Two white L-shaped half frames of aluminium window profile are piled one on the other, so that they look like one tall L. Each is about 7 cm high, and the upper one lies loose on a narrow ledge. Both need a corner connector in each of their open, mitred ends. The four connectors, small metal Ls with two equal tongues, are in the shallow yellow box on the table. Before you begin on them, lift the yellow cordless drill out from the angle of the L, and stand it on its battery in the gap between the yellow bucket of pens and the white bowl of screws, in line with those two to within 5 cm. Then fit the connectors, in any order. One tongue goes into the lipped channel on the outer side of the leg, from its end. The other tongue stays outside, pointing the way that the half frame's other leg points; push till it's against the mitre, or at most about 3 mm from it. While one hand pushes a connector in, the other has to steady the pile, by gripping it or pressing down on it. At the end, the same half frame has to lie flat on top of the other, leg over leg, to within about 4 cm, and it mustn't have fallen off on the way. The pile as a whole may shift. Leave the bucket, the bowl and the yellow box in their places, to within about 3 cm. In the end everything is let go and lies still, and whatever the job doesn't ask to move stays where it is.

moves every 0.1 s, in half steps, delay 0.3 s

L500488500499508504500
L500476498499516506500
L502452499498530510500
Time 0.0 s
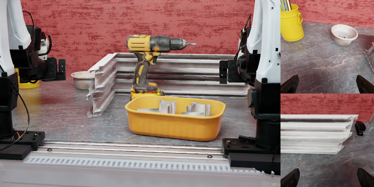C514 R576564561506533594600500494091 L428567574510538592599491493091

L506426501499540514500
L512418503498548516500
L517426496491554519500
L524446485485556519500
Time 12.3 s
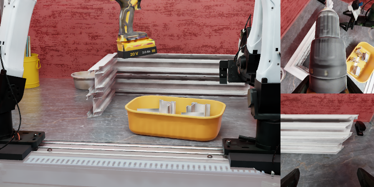C514 R576564561506533594600500494091 L495503554559577523538498407050

L519468525517502488490
L516472520515502489490
L513476515513502491490
L509480513510502492490
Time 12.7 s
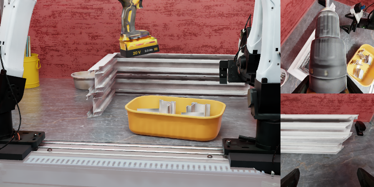C514 R576564561506533594600500494091 L496502556561575526538501408050

L508482510510500494490
L506484508508500494490
L506484508508500494490
L506484508507500496490
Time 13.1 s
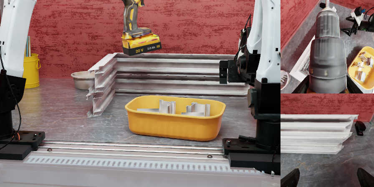C514 R576564561506533594600500494091 L497501557562573528538503408050

L508486510507502496490
L508488510507500496490
L508488510507500496490
L508488510507500496490
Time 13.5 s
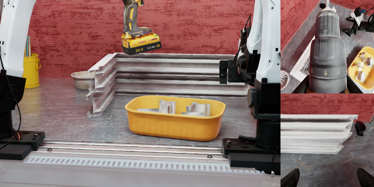C514 R576564561506533594600500494091 L497501557562573528538503408050

L508488510507500496490
L508488510507500496490
L508488510507500496490
L487486513507490496490
L464486514508482494490
L436484518508468494490
L415482521507458496490
L420482532509456496490
R487490487 L418484540511454497490
R474480473 L421490547511452497490
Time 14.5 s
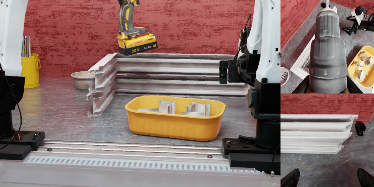C514 R576564561506533594600500494091 L492500555561573531543503410050

R471476468 L433496546509458496490
R465468459 L433496548507456496490
R463472450 L431494549509456496490
R457474438492504500500 L429492549511454497490
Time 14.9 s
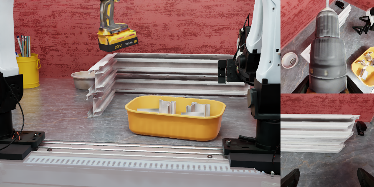C514 R573562559504532595600500496091 L478498554554572544559505419050

R461484439485498494500 L418490550511450497490
R467500439476492488500 L409488552513448499490
R477520449471492485500 L417490552513452499490
R478528456466486479492 L415492554512450501490
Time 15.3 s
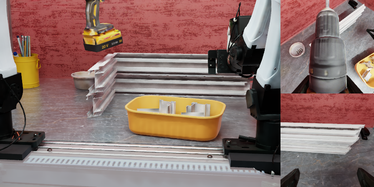C514 R564553552500528596600500500091 L467498555546572552572504430050

R478524464467482476492 L410496557510450500490
R480510471474480479495 L419498556510452500490
R476504472476476480495 L414506566510452502490
R472504471476474480495 L410514575512454503490
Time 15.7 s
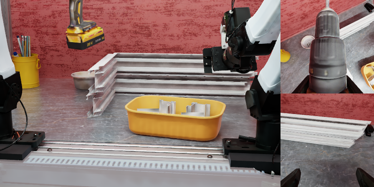C514 R560554544496538592600495506085 L455496555536571561584504445050

R470502470476472480500 L410516581512454503490
R469500468478472480495 L413524594514458503490
R469500466478472480500 L420526602516462504490
R469498466478472480500 L427528608516466504490
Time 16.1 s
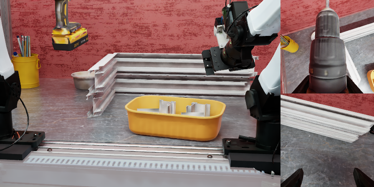C514 R557555540492549587598487517079 L443498558525571565592503461050

R469496466478472480500 L434534614516470504490
R471496466478470480500 L438540621516474504490
R471498466478472482500 L441550626513476505490
R472500464476470482492 L444558630511478505490
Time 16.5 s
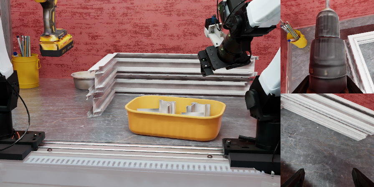C514 R553555536485559580593481531074 L433503564516571569596504474050

R470502462474470479492 L448560629511480505490
R472502462476470482495 L454552621513482505490
R472502460476470480495 L459550620515484506490
R473502459476470480495 L463548621515484506490
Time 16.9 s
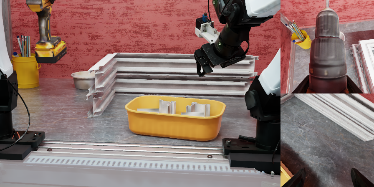C514 R548554532481568571586477545069 L427511574511571570598504481050

R474500461478472482500 L465542613515486506490
R474500461476472482495 L468546616515486506490
R475500459474470479495 L470548614515486506490
R476500461478472482500 L473540603517486506490
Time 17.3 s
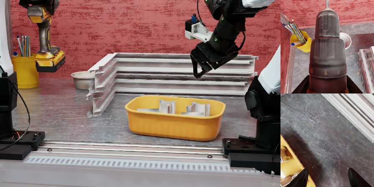C514 R544555528478577560577476559062 L424520585509571569599504483050

R477498458476472482500 L477540605517486506490
R478500456474470479500 L478538610517486504490
R479498460478472482500 L478530602519486505490
R478498456474470479492 L478530600515486506490
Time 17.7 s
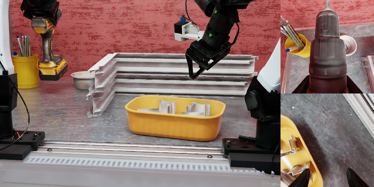C514 R540555524478584549566476571057 L424529596509572569599503484050

R477500449470468478492 L479522598513486505490
R472498446467462476491 L478508593511486507490
R473498442465460473495 L477496589508486508490
R476498437463460473493 L477492577502486509490
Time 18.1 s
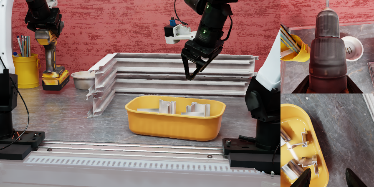C514 R535555520479591537553479582052 L424540604509574567599503484050

R478498437465462473495 L478498565496486509490
R490500446472472479500 L477504546494486509490
R495498452474476479500 L478512532491486510490
R499496454476478482500 L478520523489488510490
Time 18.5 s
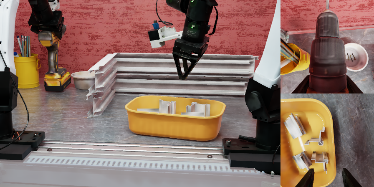C514 R528555514485597520534486593042 L424541614509573567599503484050

R495494460478478482500 L478524523487488509490
R497496460479480485500 L479522526489488510490
R502496466482484488500 L478518523493488511490
R507494471486490490500 L480516524493488511490
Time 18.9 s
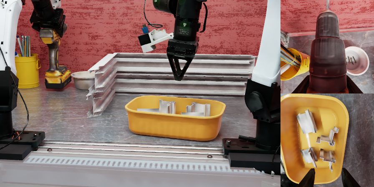C514 R525555510491599510522492597041 L424541618509576565599503484050

R510494476489494493500 L480516524491488510490
R509492480489496493500 L479518528491488510490
R507494481491496496500 L477520525491488510490
R507494481491496496500 L478522515491488510490
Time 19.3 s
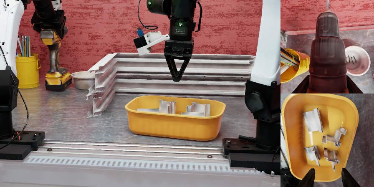C514 R524555508494600505516496599041 L424542619508578562599502484050

R506496483493496496500 L476524507491488510490
R505498487495498497500 L477522503493488511490
R504498493 L477522503493488511490
L476520507495488511490
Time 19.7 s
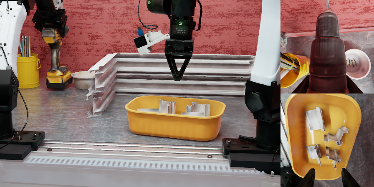C514 R524555507495600503515498599041 L425542623509579561599502484050

L478516507496488509490
L480512506498490508490
L485506503499492506490
L490506500499496506490
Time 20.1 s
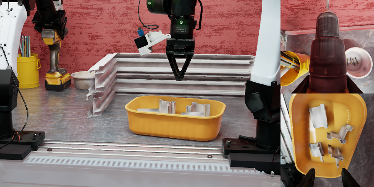C514 R525554505497600501514500599041 L424543622506580559599503485050

L492506500
L496504499
L496504499
L498504500
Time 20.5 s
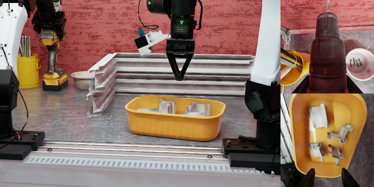C514 R525554505497600500514500599041 L422544623503581559599505488050

L498504500
L498504500
L498504500
L496504499
L498504500
L498504500
L498504500
R487508503499498494494 L498502500500500500519
R475516502499494487494 L500500500500500500519
R452532501498490475494 L502486492500500500517
R444542501498490467500 L505528452476502498500
R463530501500494473500 L506600433451504497500
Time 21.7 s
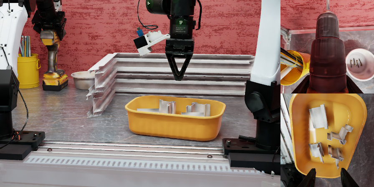C514 R524555506497600500513500599037 L422540625502577564599507489058

R494516499502500482500 L507650436439504498500
R517498498502504490500 L509674438433504496500
R519492498502504492500 L509680438433504496500
R519492498501504494500 L509680438433504496500
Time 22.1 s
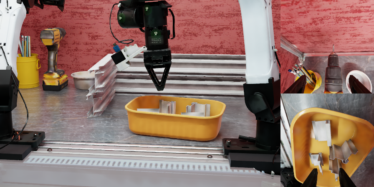C514 R513561505509600498505502600032 L421517630500559580599510493067

R517492498501504494500 L509682438433504496500
R513494497 L509676438435504497500
R509494498 L506658442439504498500
R482510500501496488500 L505602435449504498500
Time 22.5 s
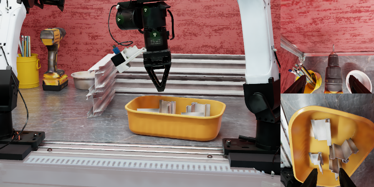C514 R514561505511599498506501600032 L421518629500561580599510493067

R454526501500490475500 L503542427459502498500
R456530502499490477500 L502506433471502499500
R451548497495490470495 L504466431482500500500
R458550496494490464495 L506444425485500501500
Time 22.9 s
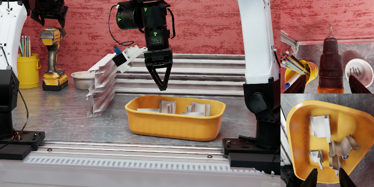C514 R514561506514599499507500600032 L422533626501573568599508490067

R463536501496492472500 L504446431487500501500
R483530494496494481500 L520438418490500500500
R513514489496498485500 L537438404490500500500
R512506495498500489500 L542448401490500500500
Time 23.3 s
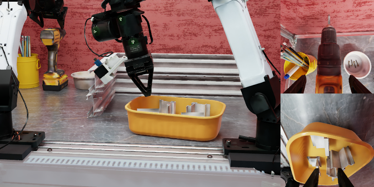C514 R503566507526596500501500600028 L422532622502577563599507489067

R509508498498500493500 L549464399490498500500
R505510497498500493500 L549484401489494502500
R505510497 L547496408489492502500
R502510499 L553494416492492500500
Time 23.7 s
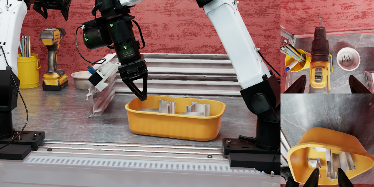C514 R503567506531595500499500600028 L429524614504577564599506486067

R500508498 L553492418494492501500
L546492421494490501500
L546498421494490501500
L545504422492488500500
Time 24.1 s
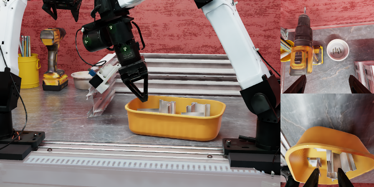C514 R503568506534594499499501600028 L439526603505579561599506484067

L543510424490488500500
L544518428487488501500
L542524430485488501500
L537526433485488501500
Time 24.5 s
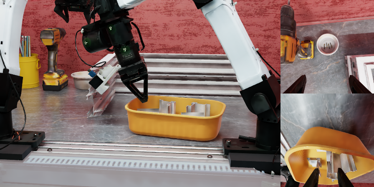C514 R503569506534594499499501600028 L451527595506580559599505484067

L536532435484488500500
L533534438484488500500
L531534442483488502500
L514528452485490503500
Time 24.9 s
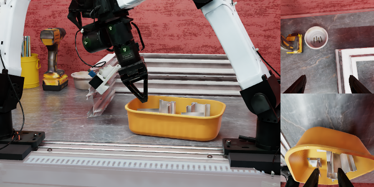C514 R503569506534594499499501600028 L462533588507583555599503484067

L506528456485490504500
L502534459484490506500
L502536459484490508500
L504538460484492508500
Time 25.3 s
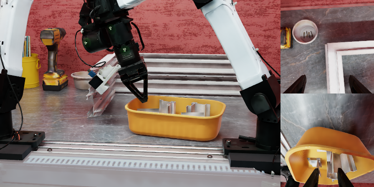C514 R503569506534594499499501600028 L471536583509584553599499484067

L499538463483492510500
L492536465483492510500
L489534469483492510500
L488532466485492511500
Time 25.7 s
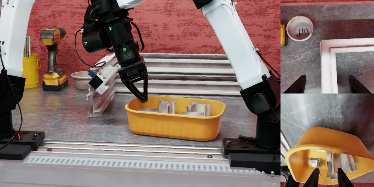C514 R503569506534594499499501600028 L475538581510585551599497486067

L488532466485494511500
L488530466485494511500
L483526469485494511500
L480524473487494511500
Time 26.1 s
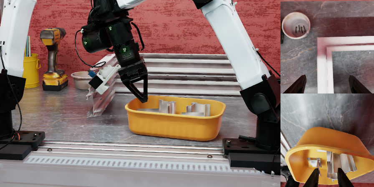C514 R503569506534594499499501600028 L477541580510586550599496487067

L478520472487494511500
L478520472487496511500
L478520472487496513500
L478520472487496513500
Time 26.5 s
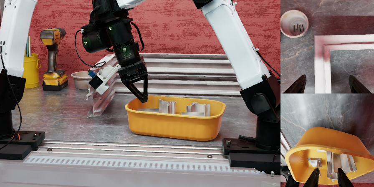C514 R503569506534594499499501600028 L478542580510586549599496487067

L478520472487496511500
L479516476489496510500
L482512481492498508500
L489506487495498505500
L494500492
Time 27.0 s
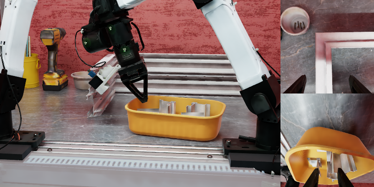C514 R503569506534594499499501600028 L477543578508588547599498488067

hold
hold
L502496500
L501496502
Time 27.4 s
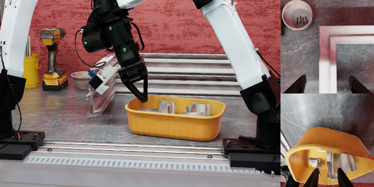C514 R503569506534594499499501600028 L475544576504590544599500490067

L501494502
L501494502
L501494502
L501494502
L501494502
L501496502
R508508502 L501506502
R516514502 L501518504
R520532503 L501534504
R519542505 L502540507
R508530508502498507500 L504526509
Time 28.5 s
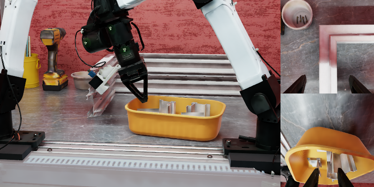C514 R503569506534594499499501600028 L475546576504590544599501490067

R500528510504498509500 L505518512505498497500
R497526514504498509500 L505512512505498495500
R499526512504500507500 L504516509
R499522512502500507500 L501516506
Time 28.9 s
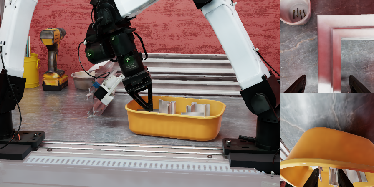C514 R506575504537593497499503600028 L475553575503590542599502490067

R500514510503500505500 L502512507
R502510509 L502514507
R504508507 L501518506
R506508508 L501518504
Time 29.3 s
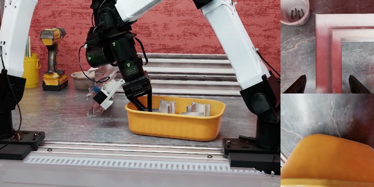C514 R506578505535594499499502600028 L475555576504590543599501490067

R506506508 L502516507
R507506506 L502512507
R504504507 L501508506
R501500504 L501508504
